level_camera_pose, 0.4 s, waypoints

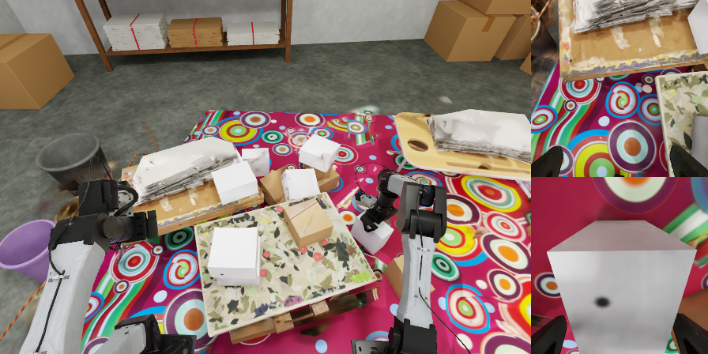R 418 901 579, 1 100 -2, 81 0 58, 91. L -351 601 382, -11 83 55, 98 0 19, 92. Camera 1026, -1 73 68, 100 2 0
R604725395501600498581500558091 L412650345489583555598500519092

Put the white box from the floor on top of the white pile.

R605727395501600497581501558080
